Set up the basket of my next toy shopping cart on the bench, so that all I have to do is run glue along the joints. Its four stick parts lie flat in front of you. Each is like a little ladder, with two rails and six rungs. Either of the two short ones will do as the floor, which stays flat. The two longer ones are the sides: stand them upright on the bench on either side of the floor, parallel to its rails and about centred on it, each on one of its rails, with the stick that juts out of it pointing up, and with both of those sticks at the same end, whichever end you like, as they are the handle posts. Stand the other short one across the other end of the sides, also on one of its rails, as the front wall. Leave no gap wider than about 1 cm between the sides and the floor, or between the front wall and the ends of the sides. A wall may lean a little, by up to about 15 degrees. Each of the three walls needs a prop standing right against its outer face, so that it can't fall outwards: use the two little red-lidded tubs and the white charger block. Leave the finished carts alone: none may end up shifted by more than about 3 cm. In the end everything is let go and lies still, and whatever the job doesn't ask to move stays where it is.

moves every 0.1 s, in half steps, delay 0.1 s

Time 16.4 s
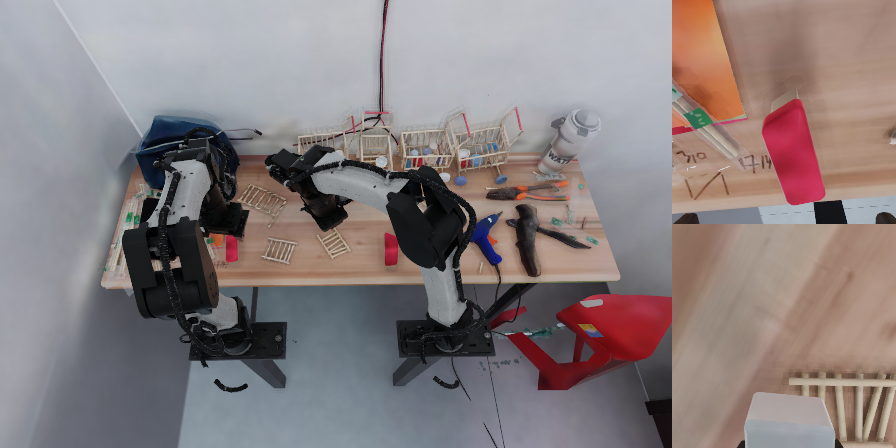C562 R497708367519597518555505416031 L436703354500600493599500488078

R470510502498496500490 L485496499495518497500
R469510500 L489496498495518497500
R467512500498496500490 L490498500495516497500
R473510499 L494496499497512496500
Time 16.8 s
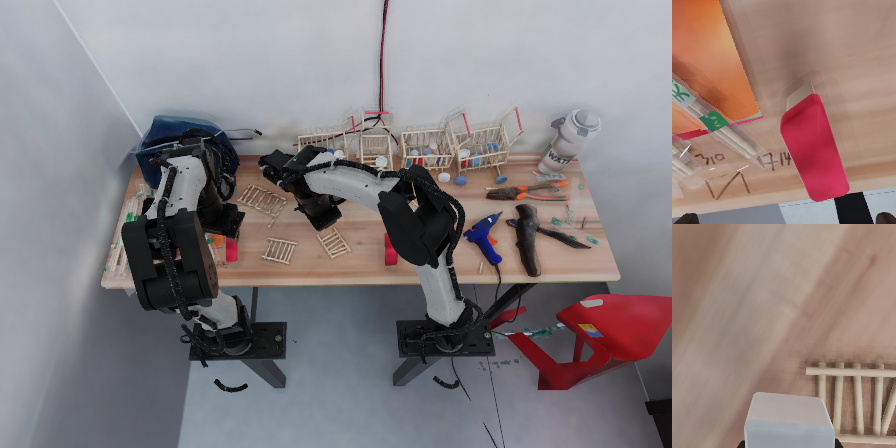C562 R494709367519597518556504417031 L433704354498599490598500480078

R475510499 L494496499497510496500
R473508499498496500490 L492496500497510496500
R469510500 L489498498497510496500
R471512499 L489498498497510496500
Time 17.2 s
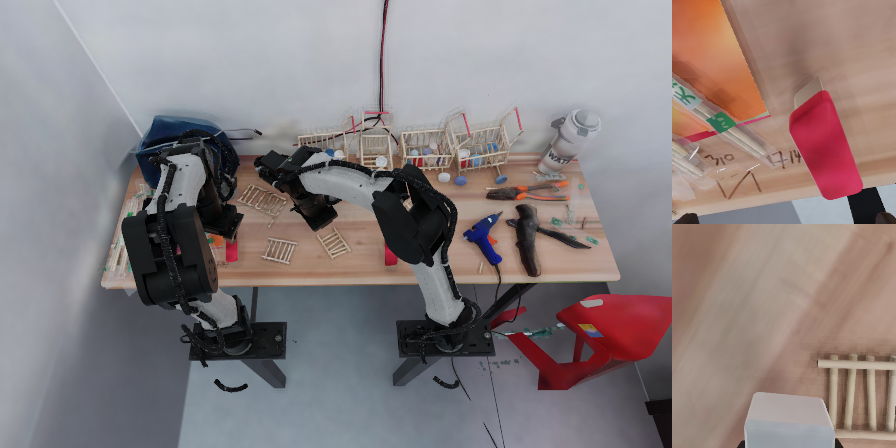C562 R493710368519597518556504417031 L432704354496599488597501475078

R477510498 L494496499499508496500
R483506497 L498494500499506496500
R485504497 L502494500501502494500
R485502497 L502494500501502494500
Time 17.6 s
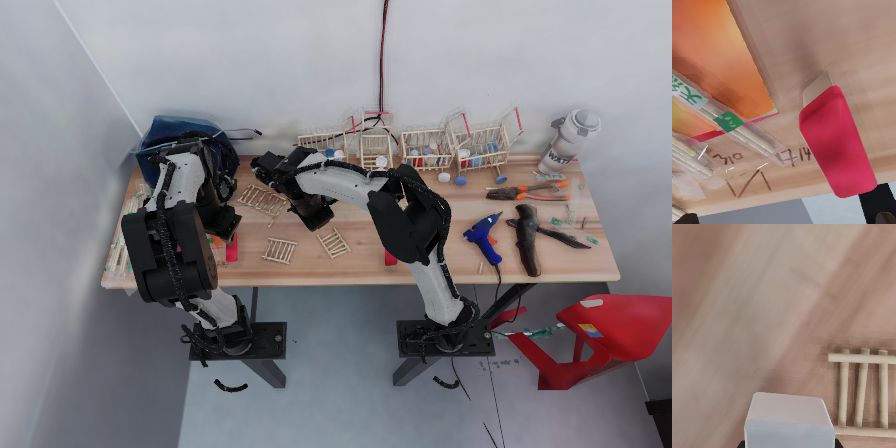C562 R491711368519597518557504418031 L431704354495599486596501472078

R485504497 L504494499501500494500
R485504495 L504494499501500494500
R489504494 L504494499501500494500
R493504497 L504496499
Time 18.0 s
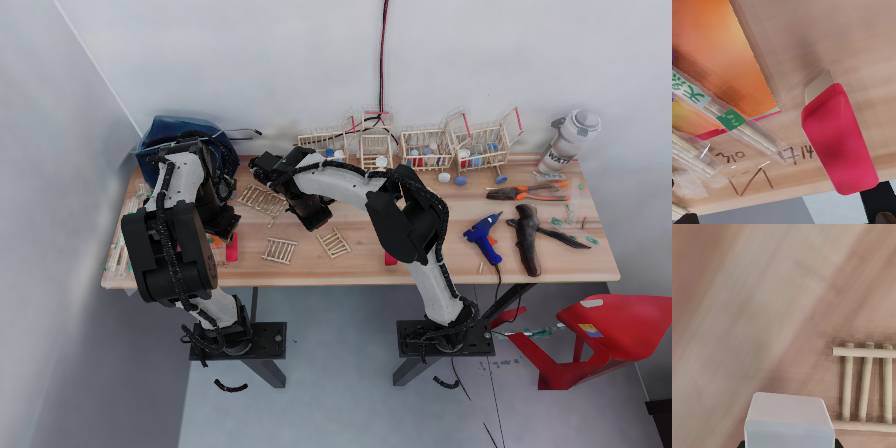C562 R490711368519597518557504418031 L430704354495599486596501472078

L504498499
L506500501
L506500501
L507500503
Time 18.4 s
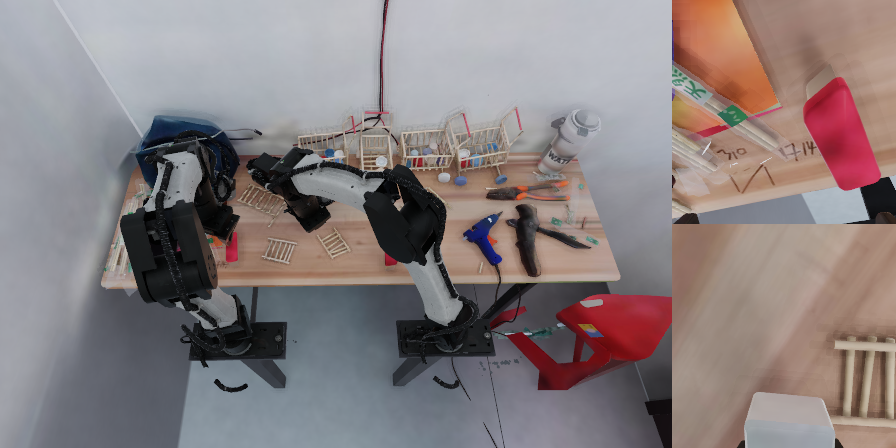C562 R489711368519597517558503419031 L430704353495599486596501471078

L506500501
hold
hold
hold
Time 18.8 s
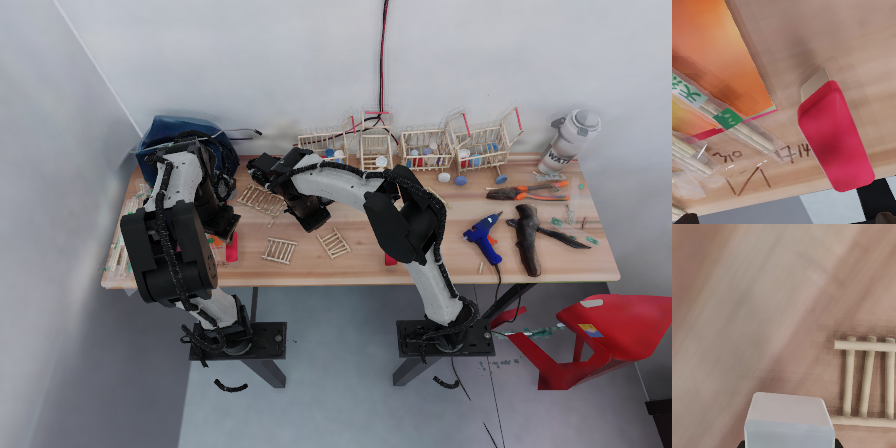C562 R489711368519597517558503419031 L431704353497599486596499471078

hold
hold
R498508511500500498490
R496518519497500496490
R495526525
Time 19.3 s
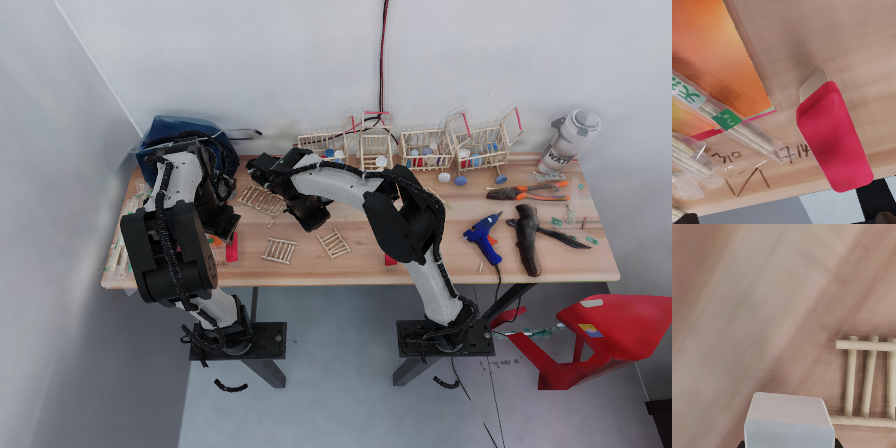C562 R488712368519597517558503419031 L431704353497599486596499471078

R497528525497500494490
R503524526
R503520524497500496490
R506518519497500496490
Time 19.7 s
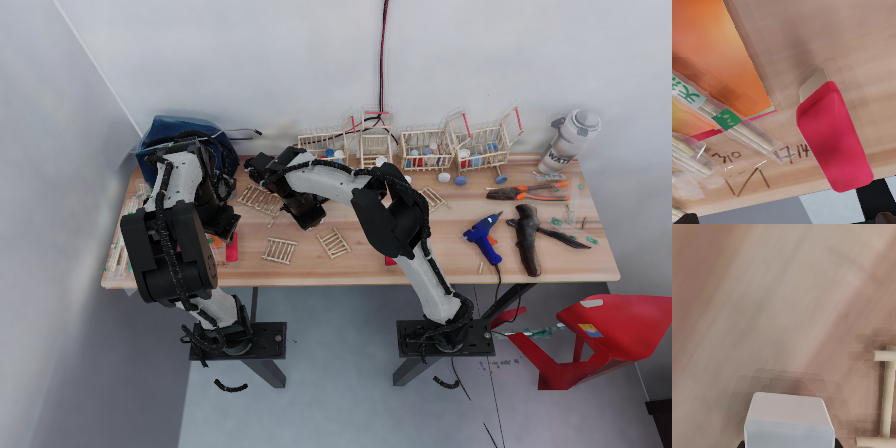C562 R487717372521597515556501417031 L431704353497599486596499471078

R506516519
R507516515497500496490
R507516515
R506510511
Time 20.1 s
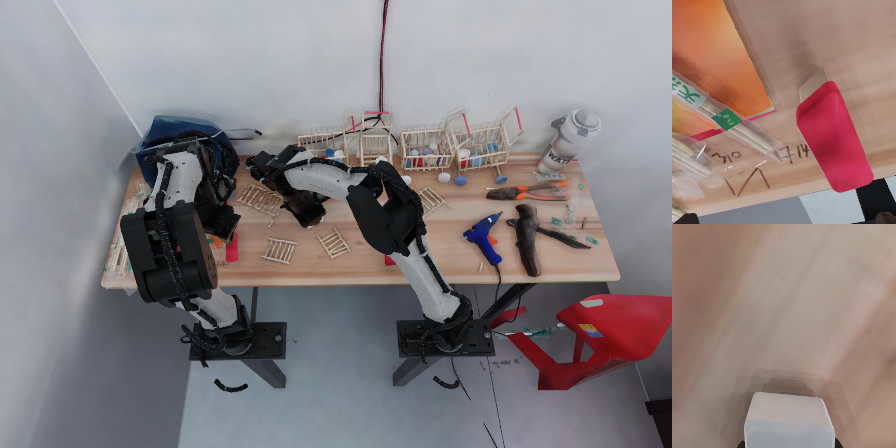C562 R487719374522596514555499416031 L431704353497599486596499471078

R505506507
R505502505
R503500506
R503504506
R503506507
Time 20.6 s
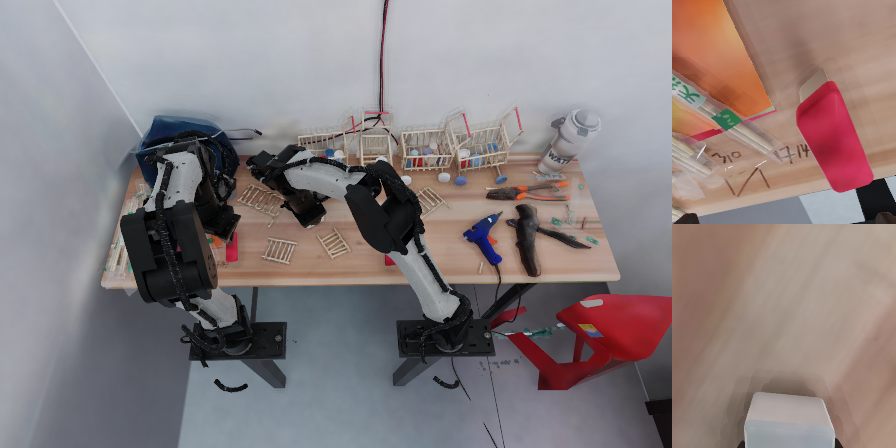C562 R487720375523596514555499416031 L431704353497599486596499471078

R505506507500498498521
R503506506500498498521
R501502506500498498515
R503502504
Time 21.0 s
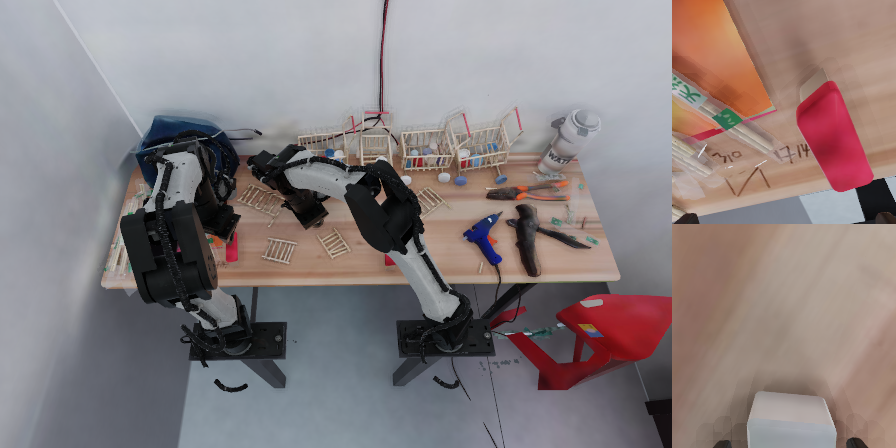C562 R487720375523596514555499416050 L431704353497599486596499471078

R505492503500498500500
R506482501502498502500
R508462500505498505500
R508444498510496508500
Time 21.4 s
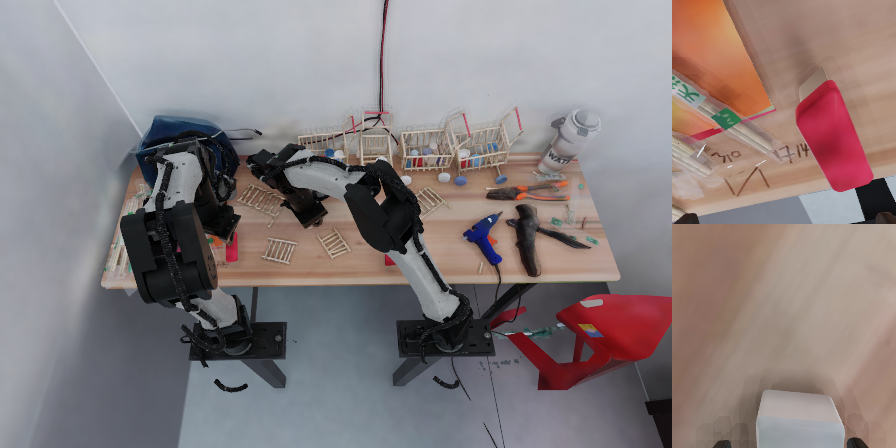C562 R487720376522596514555499417050 L431704353497599486596499471078

R514430497514488510500 L527494501
R520418496518480511500 L555488502
R537426493520468508500 L580488501
R549442491523458506500 L591488497
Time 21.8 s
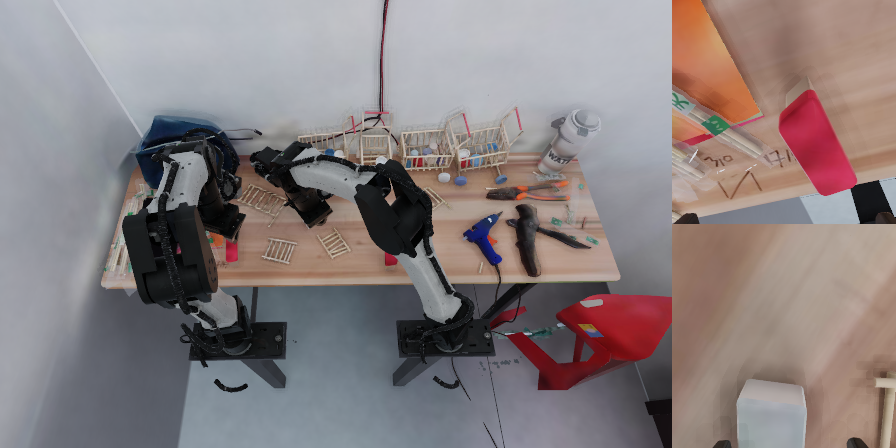C562 R491713372520597516561501420050 L437703355495599488595501468078

R539460501523464504500 L564492494498492498500
R542462506525466505500 L551498492498490498500
R547464509528466507500 L546500493498490498500
R561462500527464505500 L548502495498490498500
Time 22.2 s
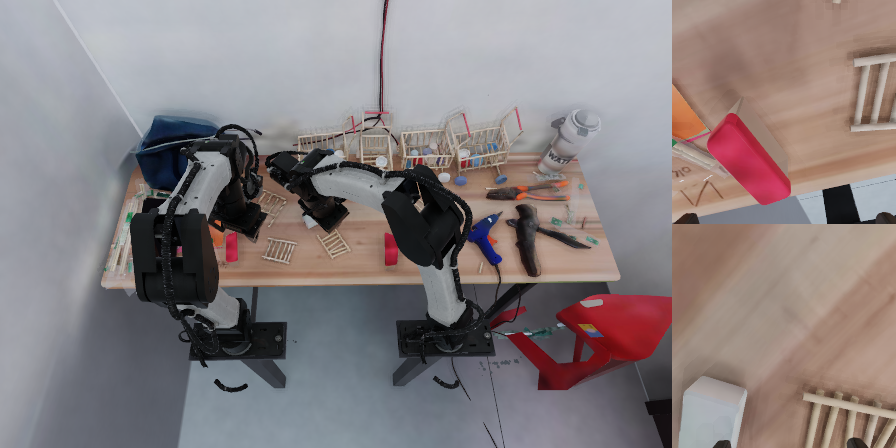C562 R500711368518596521572502431050 L446702355495599488595501469078

R564454502530462506500 L552508494496494499500
R560454505532460508500 L548512495496492499500
R565460502530460506500 L544514496496494499500
R565462500530460506505 L538518499496494499500
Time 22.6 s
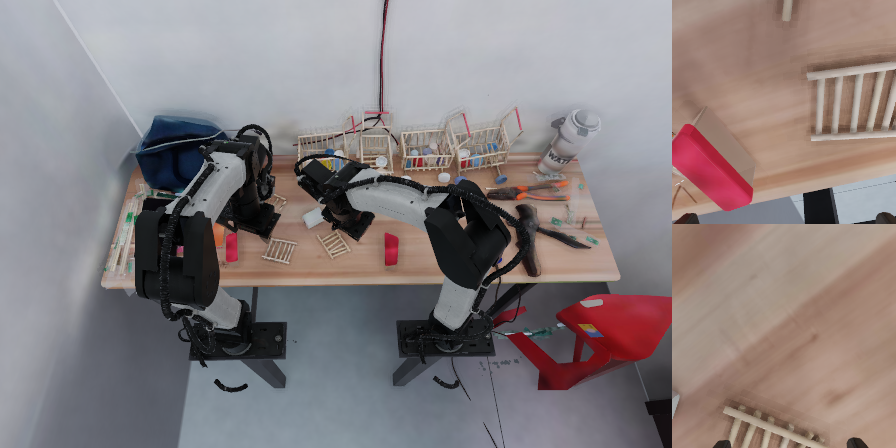C562 R515707362513595529584505446050 L454702354495599489595501469078

R565462500530460506505 L533522502496494499500
R565464498530460506500 L529526505498494498500
R564464496530458506500 L528530507498496498500
R562468494528458507500 L531534510
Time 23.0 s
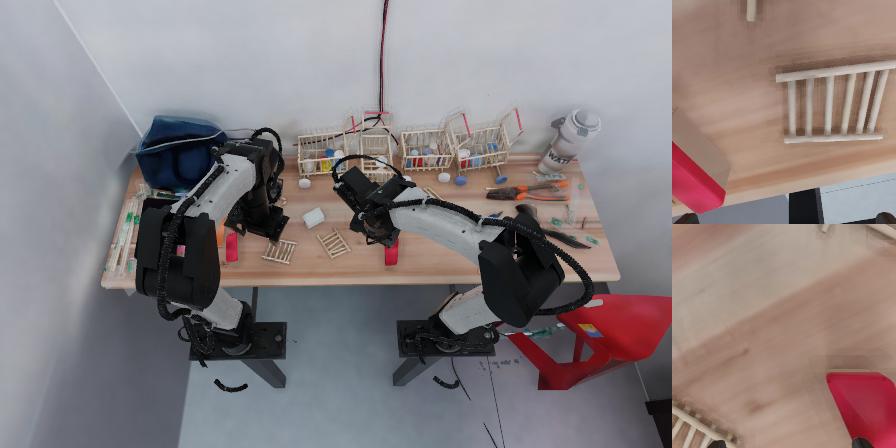C562 R527704358508593535591508459055 L458703352495599487596501470078

R540474498524464508500 L525530514
R534476497522464508500 L527532515
R536478495522462508500 L529532515
R543478490522462510500 L533536514
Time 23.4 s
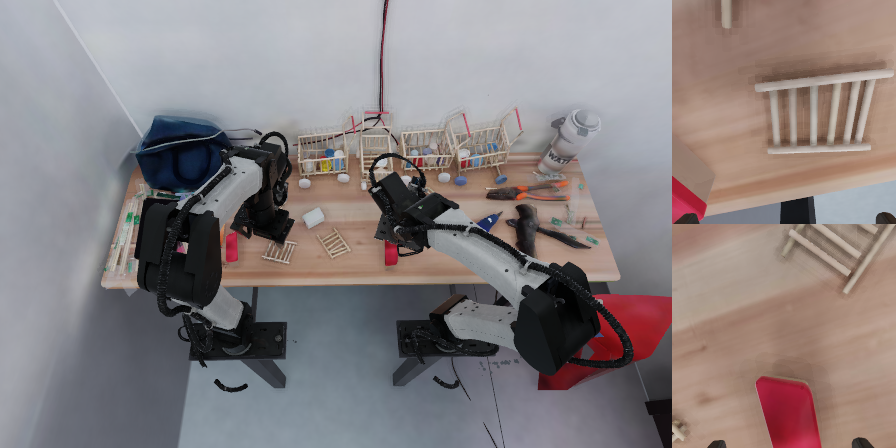C562 R540701355501591542596510475055 L461706352495599487596501471078

R542476488522460510500 L535538514
R532480488518462507500 L527532515
R526488485513464504500 L519524515
R515494485511466504500 L513518514
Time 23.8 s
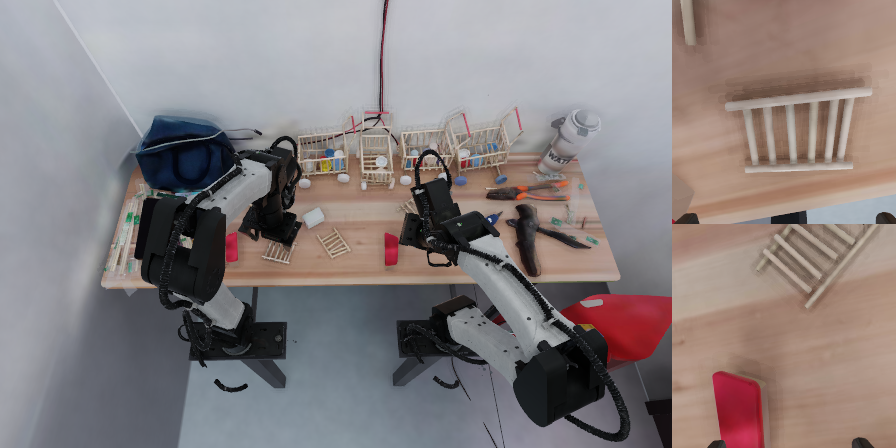C562 R549698353494588548598515486055 L464709352495599487596501471078

R514496487511470504500 L511516512
R510494490511472504500 L510516510
R507492493511476506500 L510516510
R503492495513478506500 L508514509
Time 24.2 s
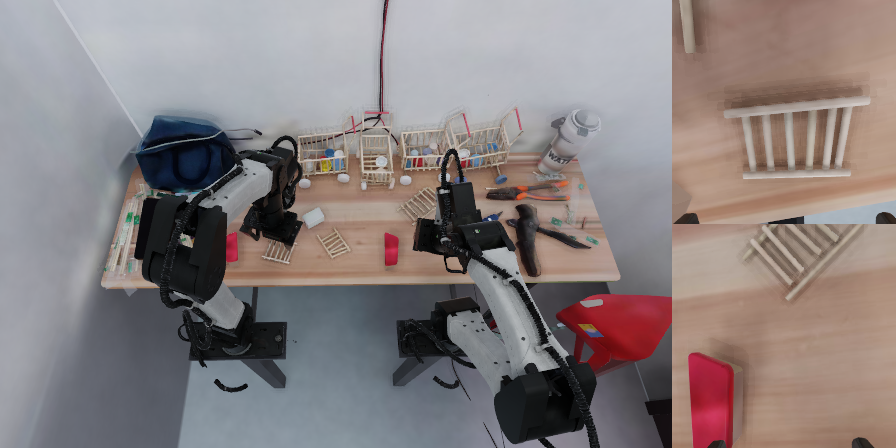C562 R554698350490588547599515494055 L465710353495599487596501472078

R496492499513482506500 L505508507
R494494501513482504500 L503502504
R496494501513484504500
R502492502513486504500
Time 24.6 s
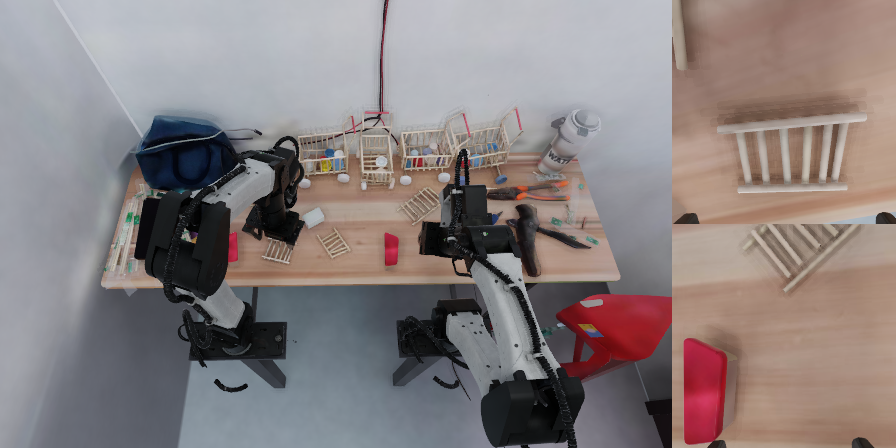C562 R556697349487588546599516498055 L465711354496599487596500472078

R502490502515486505500
R497492505515486505500
R491492508515488503500
R488492511515488503500
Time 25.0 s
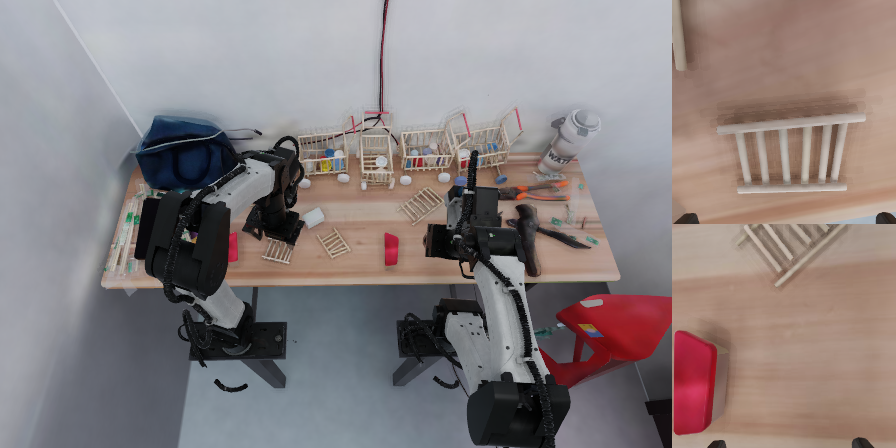C562 R557697348485587547599517500055 L465711354496599487596500472078

R488494511513490504500
R488492512513492504500
R490492512513494504500
R492492512513496504500
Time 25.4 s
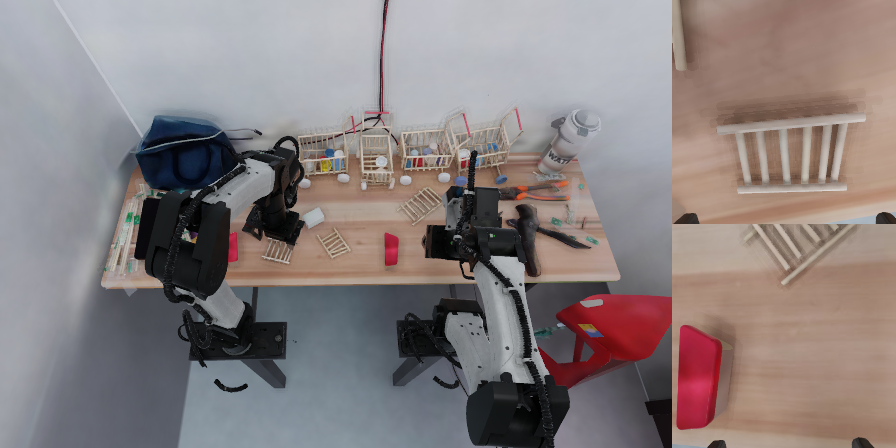C562 R557697347483587546598517503055 L465711354496599487596500472078

R494492513513496502500
R497492515511498502500
R501494514508500500500
R502494512
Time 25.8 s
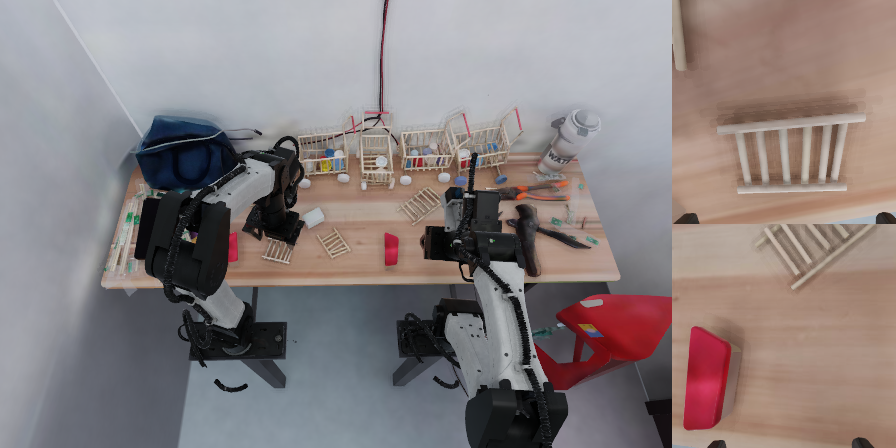C562 R556696348481585550598518506055 L465711354496599487596500472078

R502498508
hold
hold
hold
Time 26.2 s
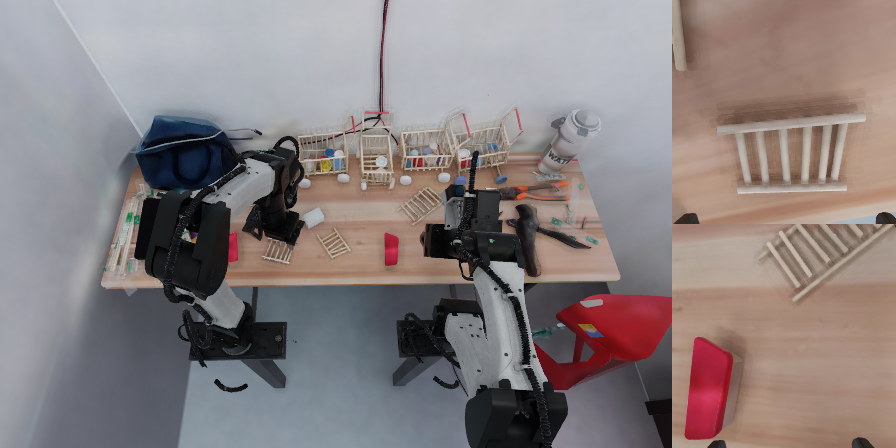C562 R556696350481584552598518506055 L465711354496599487596500472078

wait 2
L498516500492498502500
L498530498487498505500
L498536500483498505500
L501528506489498504500
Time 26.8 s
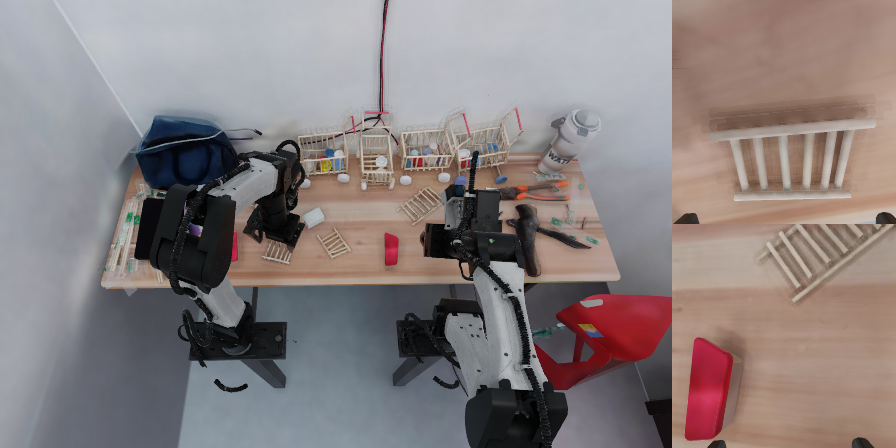C562 R556696350481584552598518506055 L465714353494598481596501472078

L503518514492498502500
L503512518496498501500
L506512519498498500500
L505512515496498501500
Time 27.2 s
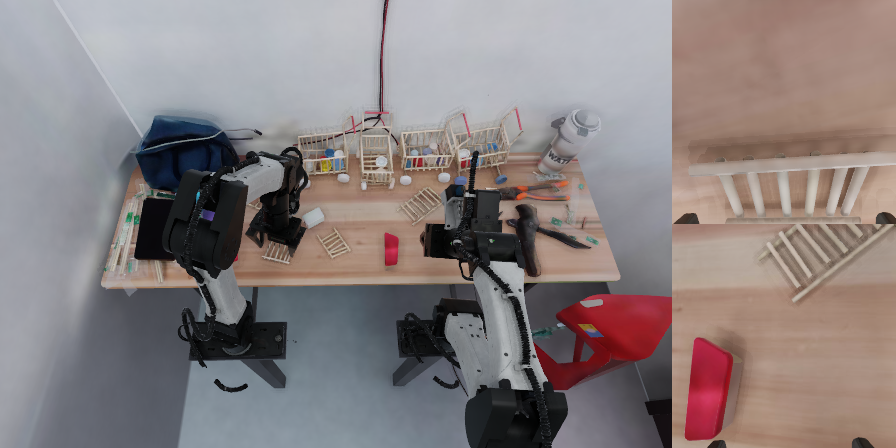C562 R556696350481584552598518506055 L465719352491596473596501472078

L503512516
L503510516498498500500
L503506514
L503502516
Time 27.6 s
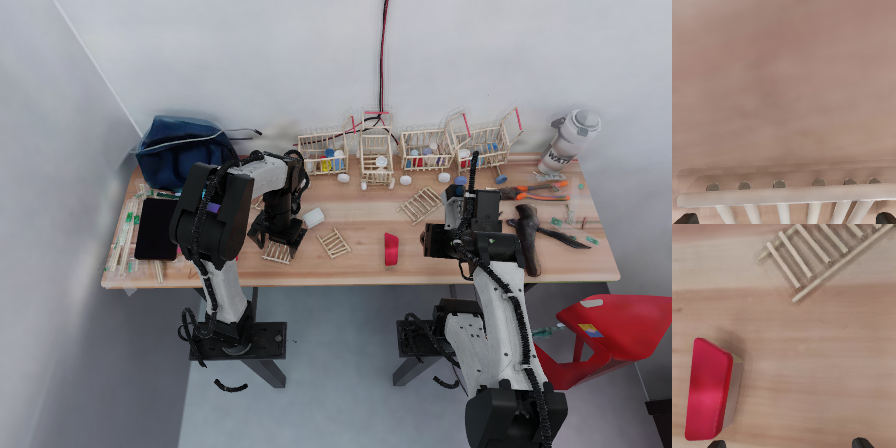C562 R556696350481584552598518506055 L465721352490595470596501472078

L503498514
L503496514
L503498514
L503498514
L502498510
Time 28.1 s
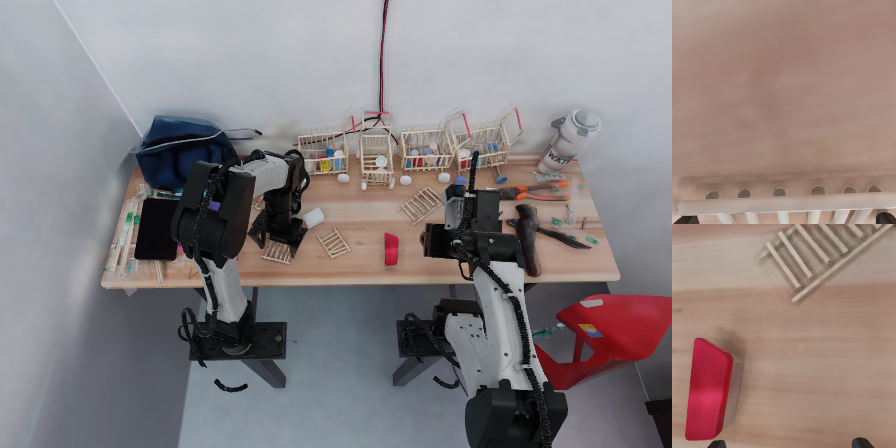C562 R556696350481584552598519506055 L465721353490595470596501472078

L501500506
hold
hold
L503508504498500500500
L503516504494500501500
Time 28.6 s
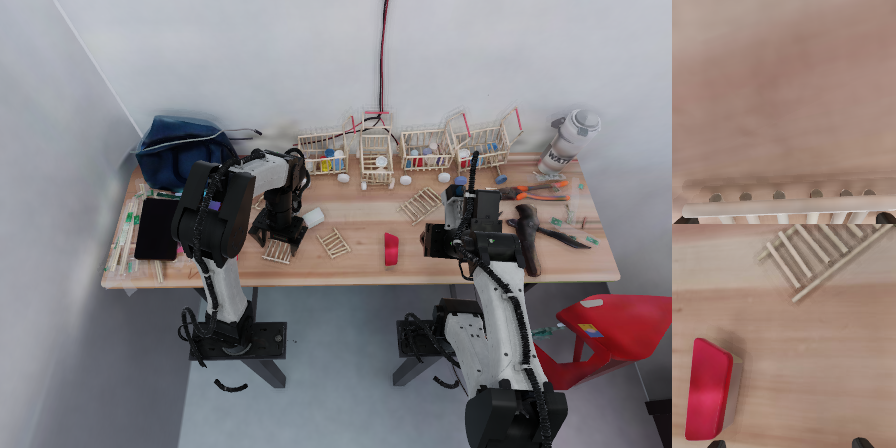C562 R556696350481584552598519506055 L465721354490595471596501472078

L500514502
L500512500
L500512500498500500472
L500512500498500500472
